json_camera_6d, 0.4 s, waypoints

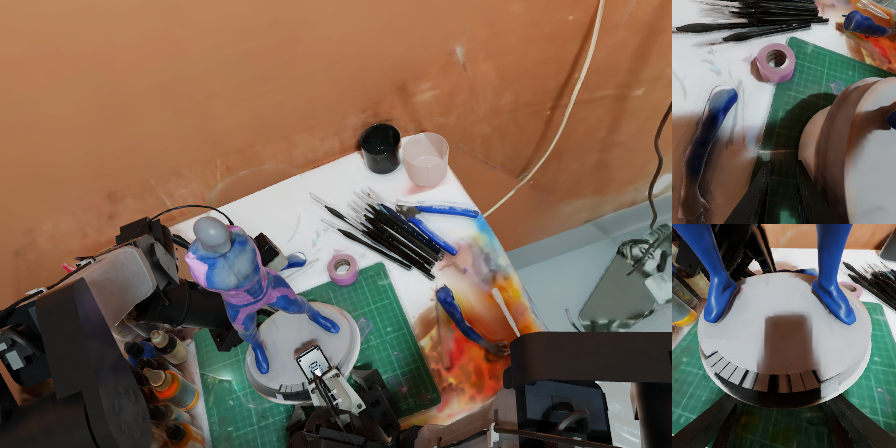R -9 215 680, -32 -22 92, 85 -50 18, 77. L -91 126 755, 71 21 67, 48 56 -68, 27. Camera 698, -18 -54 -82
{"right": {"position": [-0.009, 0.215, 0.680], "rotation": [-0.420, -0.839, -0.346, 0.848, -0.499, 0.181], "gripper": 0.077}, "left": {"position": [-0.091, 0.126, 0.755], "rotation": [0.515, -0.805, -0.296, 0.478, 0.556, -0.680], "gripper": 0.027}}

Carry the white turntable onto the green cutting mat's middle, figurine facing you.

{"right": {"position": [-0.024, 0.191, 0.673], "rotation": [-0.343, -0.854, -0.391, 0.874, -0.443, 0.199], "gripper": 0.076}, "left": {"position": [-0.068, 0.135, 0.746], "rotation": [0.450, -0.846, -0.286, 0.424, 0.485, -0.765], "gripper": 0.028}}
